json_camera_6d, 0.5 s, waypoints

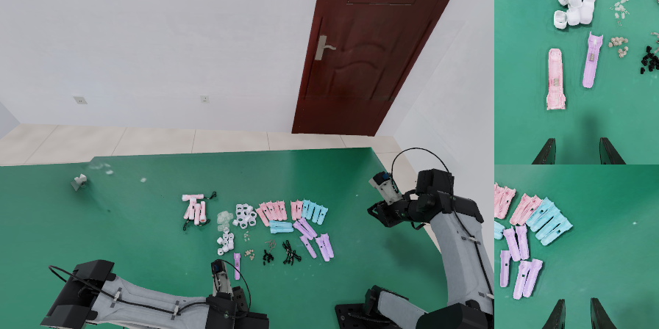R 405 145 696, -22 18 96, 92 -28 26, 24. L -48 378 632, 4 18 98, 96 -28 1, 39. Camera 807, 0 -68 -73
{"right": {"position": [0.405, 0.145, 0.696], "rotation": [-0.320, -0.941, 0.106, 0.922, -0.284, 0.263], "gripper": 0.024}, "left": {"position": [-0.048, 0.378, 0.632], "rotation": [-0.282, -0.943, 0.179, 0.959, -0.284, 0.015], "gripper": 0.039}}

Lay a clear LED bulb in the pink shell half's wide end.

{"right": {"position": [0.405, 0.146, 0.696], "rotation": [-0.321, -0.941, 0.107, 0.922, -0.284, 0.263], "gripper": 0.024}, "left": {"position": [-0.037, 0.376, 0.618], "rotation": [-0.346, -0.922, 0.173, 0.937, -0.349, 0.013], "gripper": 0.040}}
